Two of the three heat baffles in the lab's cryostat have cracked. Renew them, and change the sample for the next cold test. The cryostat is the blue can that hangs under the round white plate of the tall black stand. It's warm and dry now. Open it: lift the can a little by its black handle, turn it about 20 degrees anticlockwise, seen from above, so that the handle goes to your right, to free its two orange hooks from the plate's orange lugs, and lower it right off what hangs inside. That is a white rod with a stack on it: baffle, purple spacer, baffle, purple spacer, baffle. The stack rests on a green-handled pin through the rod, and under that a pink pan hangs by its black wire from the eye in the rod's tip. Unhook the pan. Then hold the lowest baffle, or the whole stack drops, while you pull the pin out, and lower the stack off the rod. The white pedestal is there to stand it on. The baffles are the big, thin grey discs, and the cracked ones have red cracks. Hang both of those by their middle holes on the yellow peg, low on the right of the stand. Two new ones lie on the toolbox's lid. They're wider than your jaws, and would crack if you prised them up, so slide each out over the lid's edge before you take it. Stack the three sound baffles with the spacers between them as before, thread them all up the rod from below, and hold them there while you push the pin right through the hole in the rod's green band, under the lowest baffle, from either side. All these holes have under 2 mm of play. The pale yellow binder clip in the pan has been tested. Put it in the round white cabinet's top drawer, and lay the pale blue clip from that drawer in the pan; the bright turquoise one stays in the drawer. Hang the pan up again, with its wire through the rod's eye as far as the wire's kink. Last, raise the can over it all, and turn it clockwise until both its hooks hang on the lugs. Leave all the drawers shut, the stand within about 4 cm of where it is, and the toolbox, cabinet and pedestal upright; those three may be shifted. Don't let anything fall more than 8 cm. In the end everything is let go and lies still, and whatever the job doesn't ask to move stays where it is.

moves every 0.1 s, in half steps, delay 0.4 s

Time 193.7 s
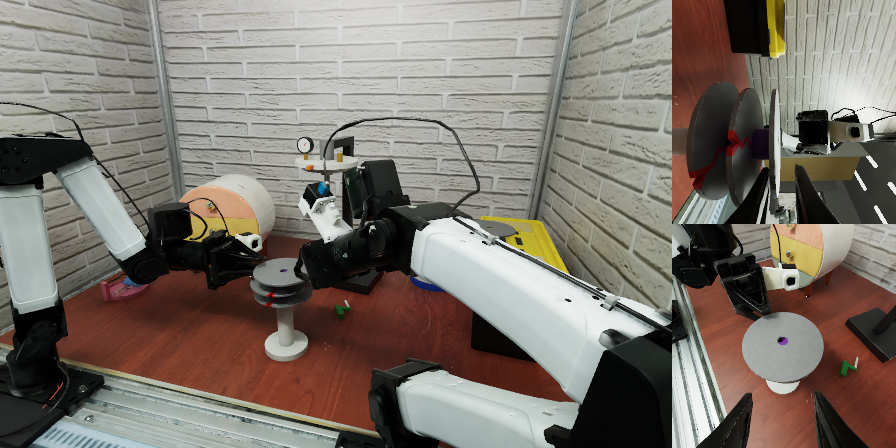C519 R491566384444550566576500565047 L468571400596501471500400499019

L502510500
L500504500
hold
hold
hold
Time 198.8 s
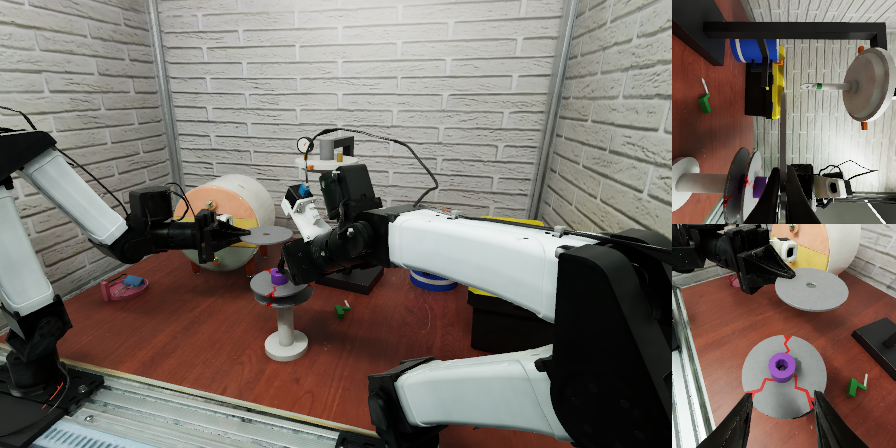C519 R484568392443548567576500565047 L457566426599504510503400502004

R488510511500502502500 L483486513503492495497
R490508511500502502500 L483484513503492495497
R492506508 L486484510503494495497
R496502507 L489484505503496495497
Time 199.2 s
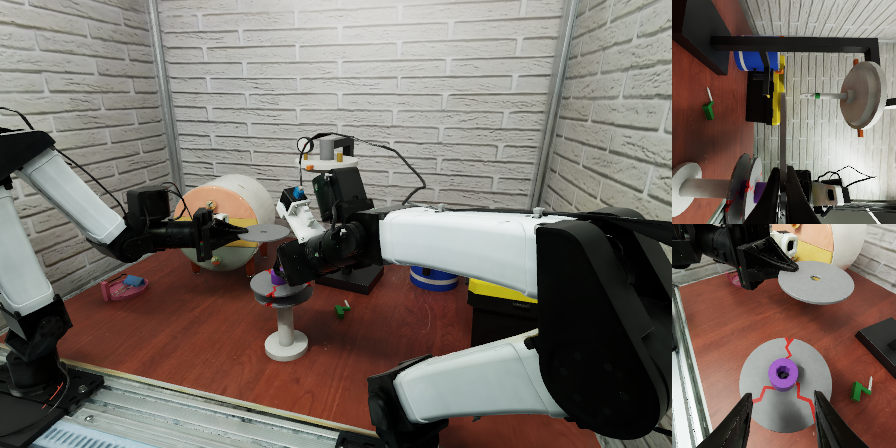C519 R481570394443550565576500565047 L455566429599504515504400503004

R500498506 L490484502503496495497
R501498506 L492484502503496495497
R501500506 L492484502503498495497
R501498504 L492486500
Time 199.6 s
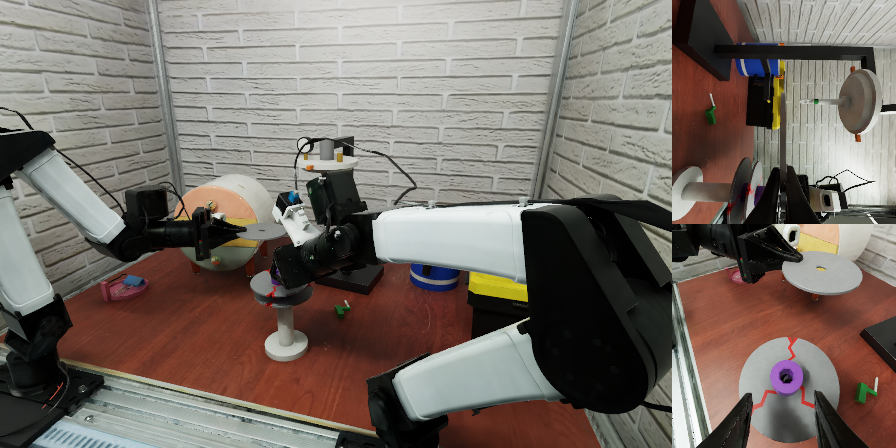C519 R480572394443551564575500566047 L454566431598504518503400503004

R501498504 L494490500
R501496504 L497494497
L501498496
hold
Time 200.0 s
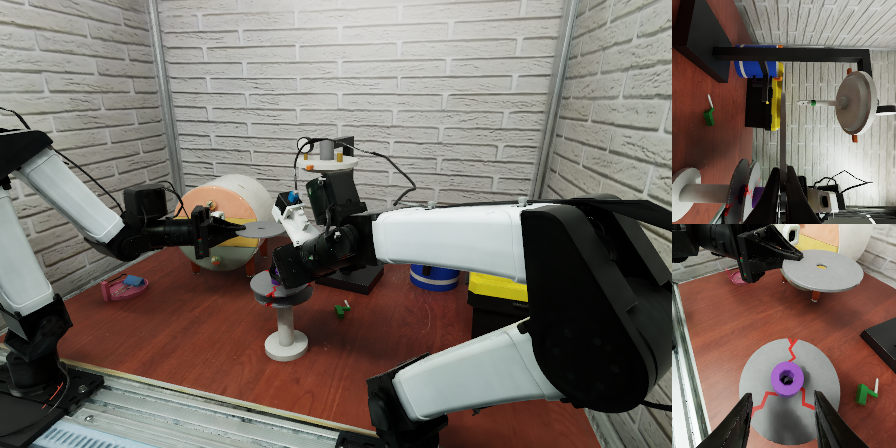C519 R479572395443551565575500566047 L453565431598503519503400503004

hold
hold
hold
hold
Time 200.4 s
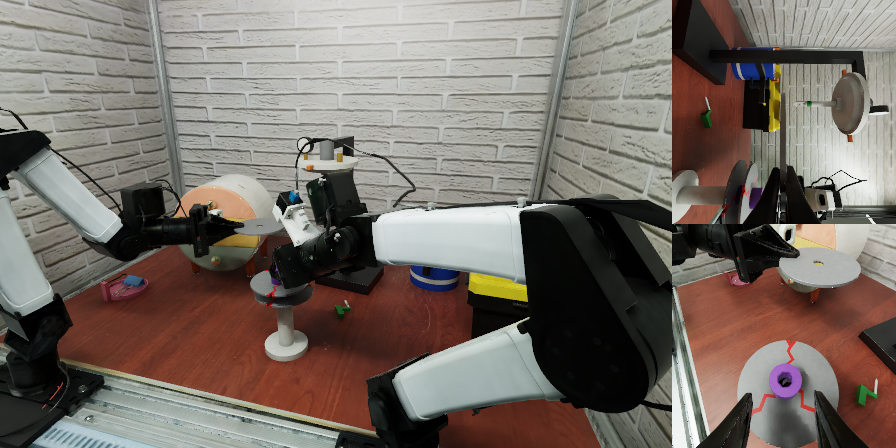C519 R479572395443550566576501565047 L452564432598502520501400502004

R494502510502500501500
R487502520505500503500
R484508525
R484512525
R490508517
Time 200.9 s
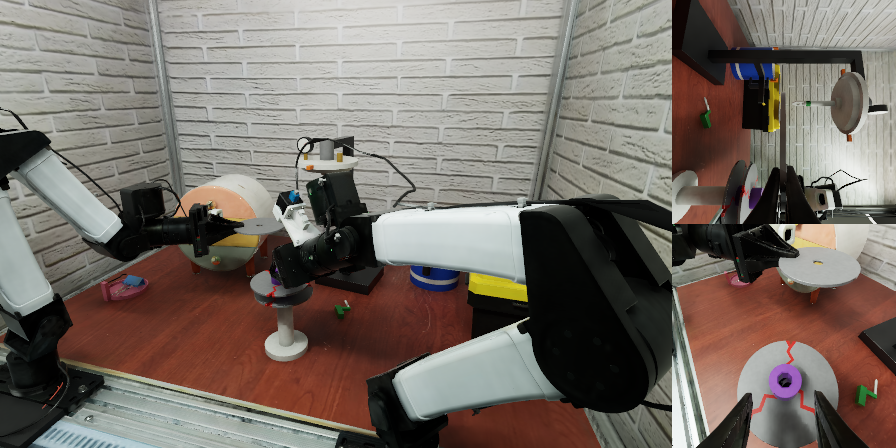C519 R479572395443550566576501565047 L452564432598501520501400502004

R489502515
R489500513502500501500
R490504511
R492510508498500499500
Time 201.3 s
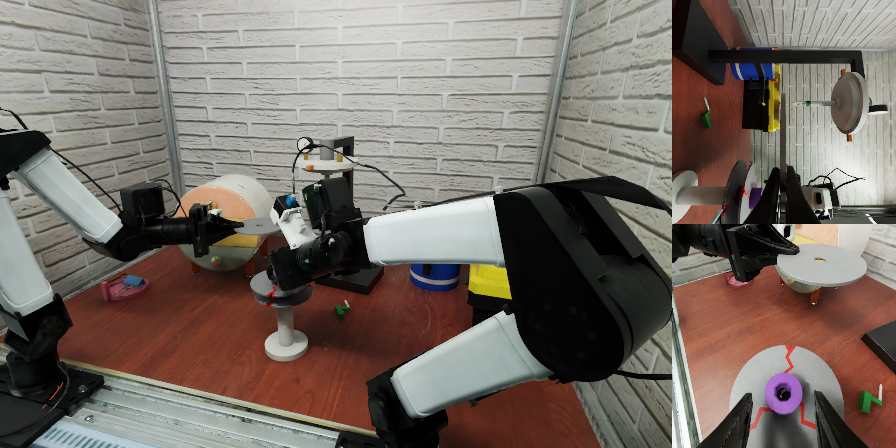C519 R477574398443549566576500565047 L452564432598501520501400502004

R491510506
R491514506498498499500
R493510504
R494506501
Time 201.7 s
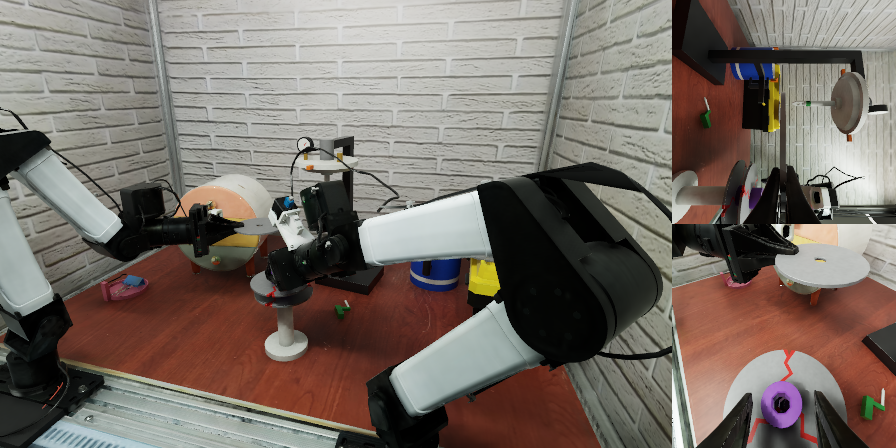C519 R476575400443549567576500565047 L452564432598501520501400502004

R496504501
R496502501
R498504500
R498502499
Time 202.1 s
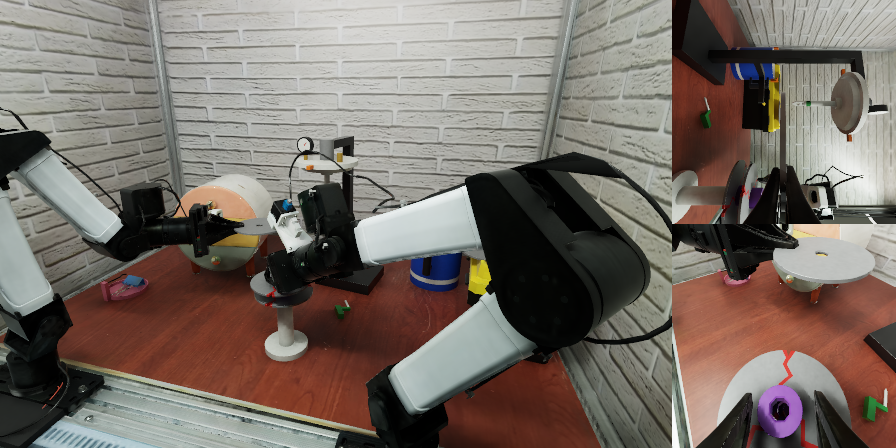C519 R476577401444550566576500564047 L452564432598501520501400502004

hold
hold
R498502499500500500494
R498500499500500500494
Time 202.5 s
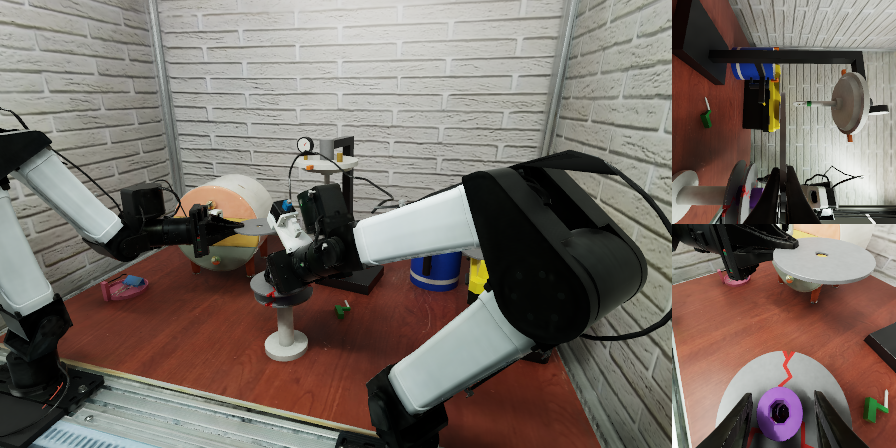C519 R476577401444550566576500564047 L452564432598501520501400502004

R500500500500500500488
R500500500500500500488
R502500501500500500488
R502500501500500500488
R502500501500500500488
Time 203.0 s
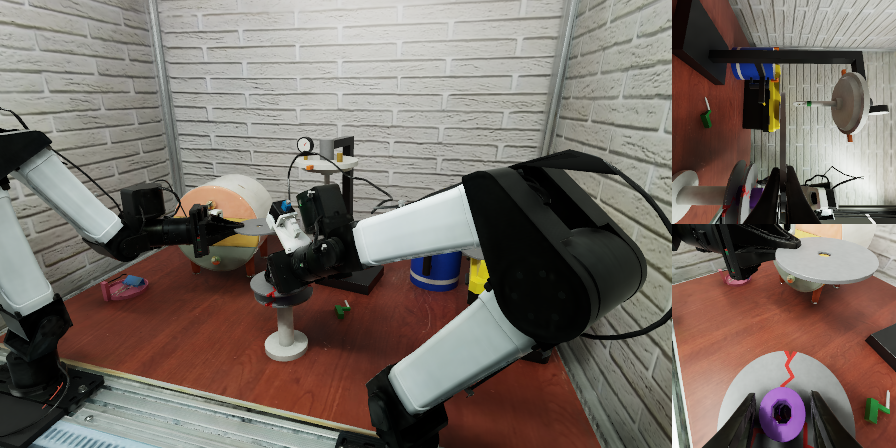C519 R475577401443550566576500565040 L452564432598501520501400502004

R500500500500500500494
R500500500500500500494
R500500500500500500494
R502500500500500500504
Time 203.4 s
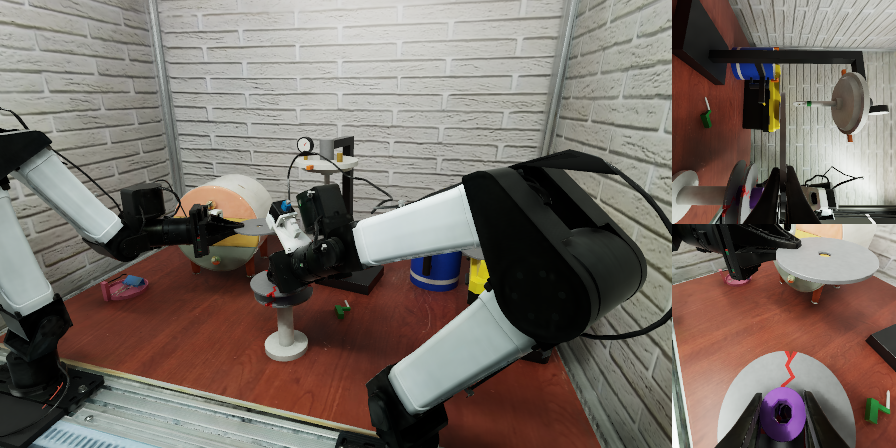C519 R475577401443550566576500565031 L452564432598501520501400502004

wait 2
R501490498495500497500
R505478495493502496500
R505462505495510497500
R506448517498518499500
R505438528502524501500
R500438533503526503500
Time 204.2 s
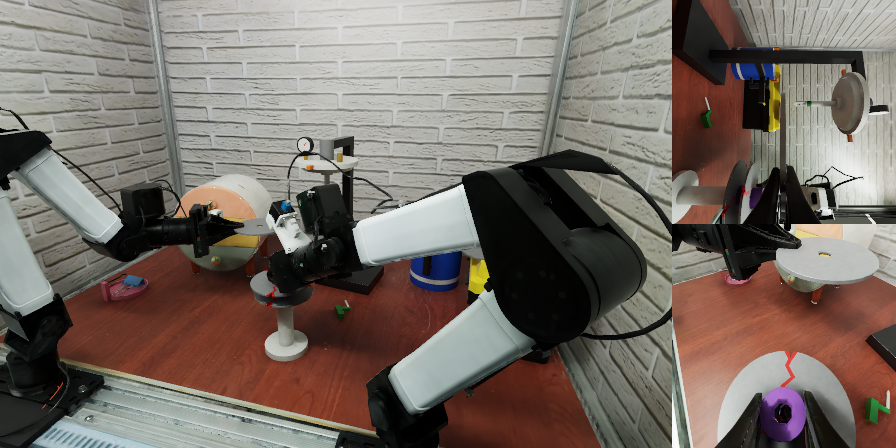C519 R475577401443550566576500565031 L452564432598501520501400502004

R498444533502528501500
R497448536500528502500
R495446536502528501500
R495446538503528503500
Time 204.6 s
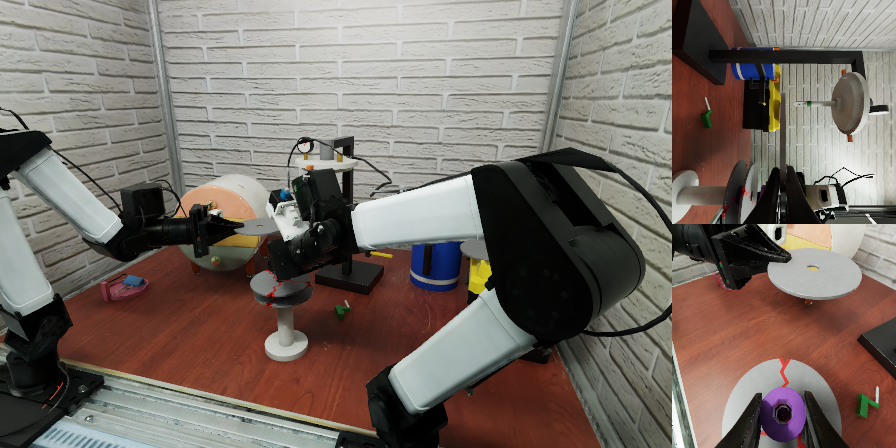C519 R476572402448552568580500560031 L452564432598501520501400502004

R496448540503528503500
R494450541503526503500
R492452543503526503500
R491452544503524503500
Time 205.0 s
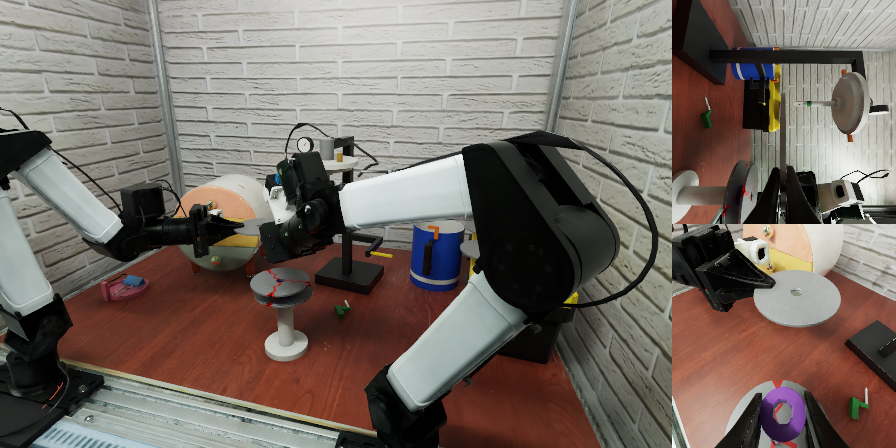C519 R474566407456552573586500552031 L452564432598502520501400502004

R489456544503524503500
R489460546505522503500
R487466545505520503500
R487470545503520503500
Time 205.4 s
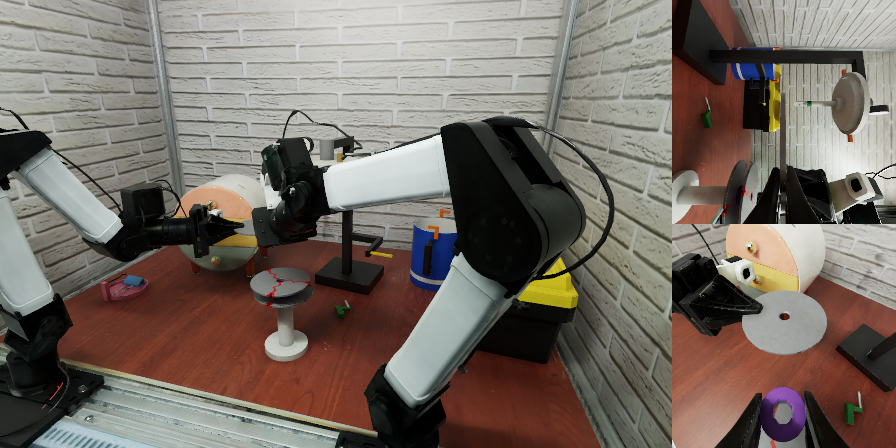C519 R472562413463552577590500543031 L452564432598502520501400502004

R485470545503520503500
R485468545505518505500
R485472547505518503500
R486474549505518503500
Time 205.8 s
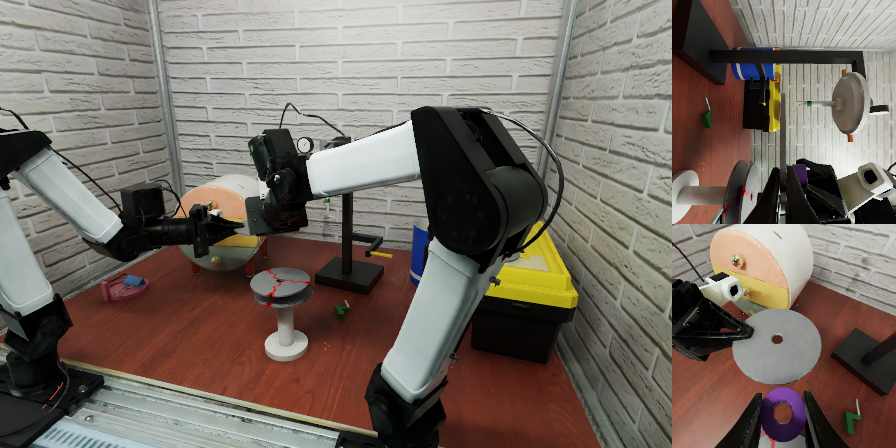C519 R469560419470552580594500535031 L452564432598502520501400502004

R481474554505518503500
R482474552505518505500
R490476540505516503500
R492478533505512505500
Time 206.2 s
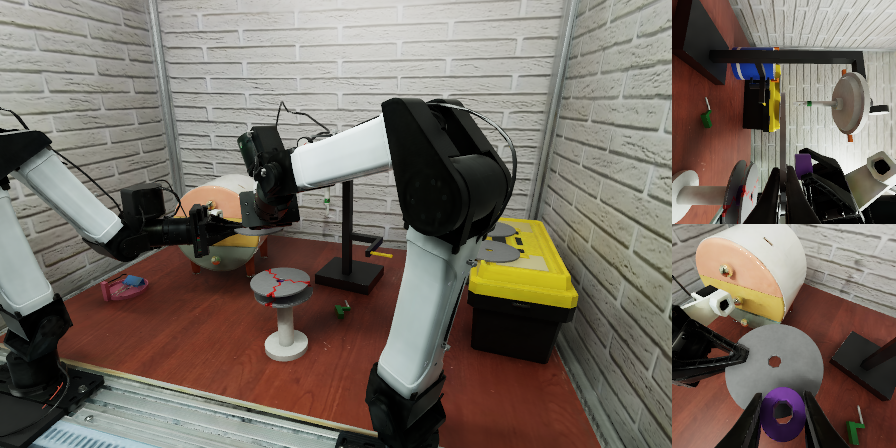C519 R466559426476552582596500528031 L452564432598502520501400502004

R493480529505510505500
R493480529505510505500
R494484524505508503500
R497484519507508504500
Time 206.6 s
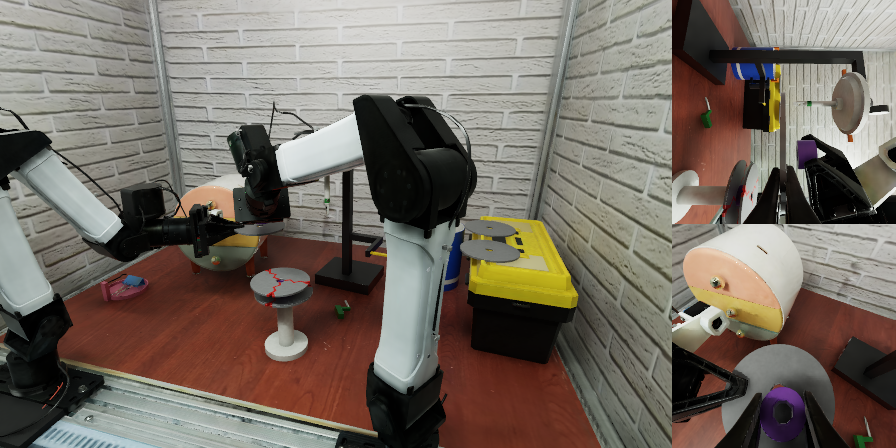C519 R463559432480552583597500524031 L452564432598502520501400502004

R500486515507506504500
R500490515507506504500
R501498512505506503500
R502500510504506501500
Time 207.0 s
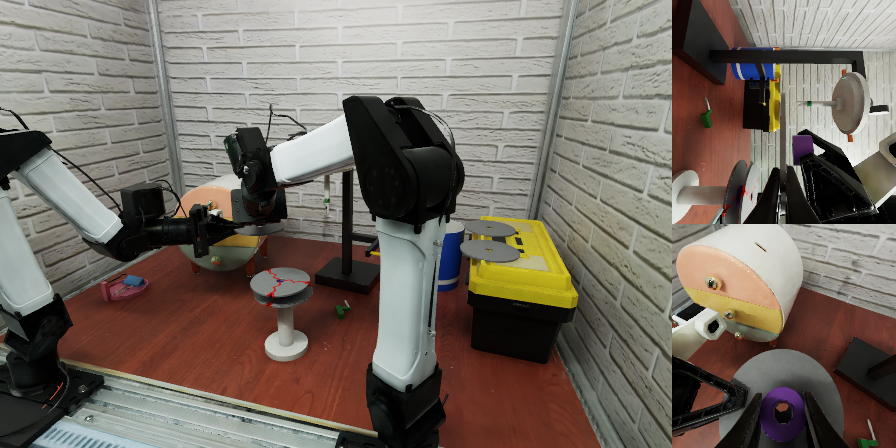C519 R462561434481553583598500522031 L452564432598502520501400502004

R504504507502506500500
R506502507502506500500
R506502507502506500500
R506502509502506500500
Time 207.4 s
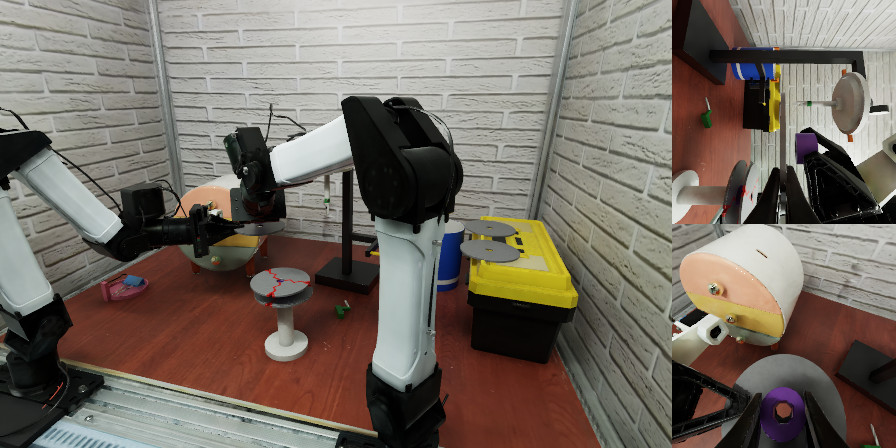C519 R461560435481551584598501522031 L452564432598502520501400502004

R506502507502506500500
R504502507
R503500503
R503498503
hold
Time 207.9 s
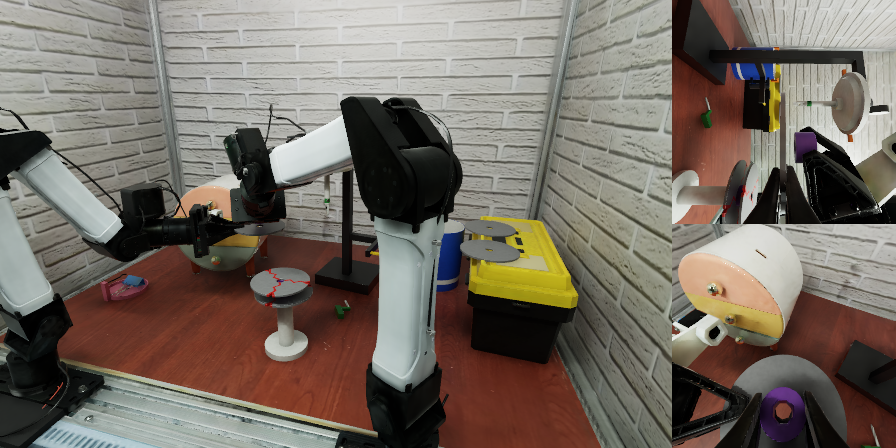C519 R461560436481550584598501521031 L452564432598502520501400502004

hold
hold
R496502499
R494504500500500502500
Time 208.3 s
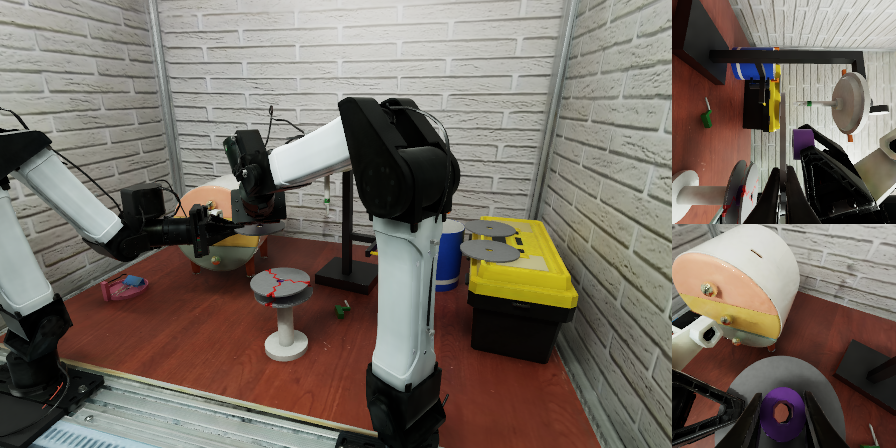C519 R461560436483550585598500519031 L452564432598502520501400502004

R494510500
R498518499
R498518499
R498512499
R496504499
hold
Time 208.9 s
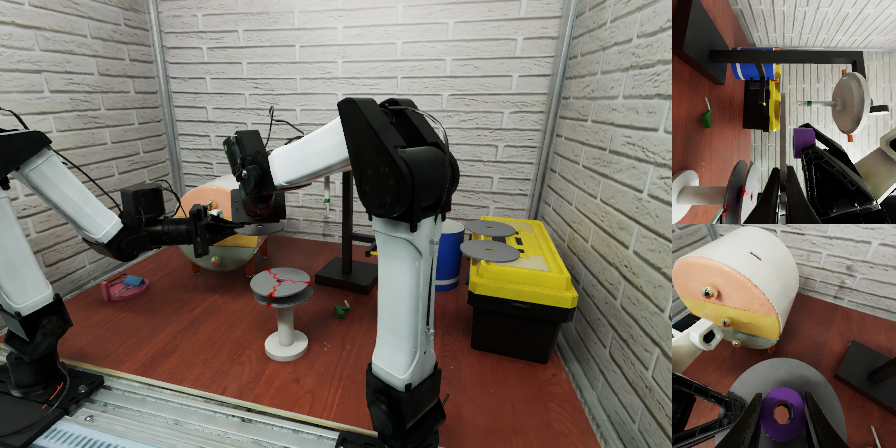C519 R461561437483549585598501519031 L452564432598502520501400502004

hold
R497502497
R497504497
R497504497
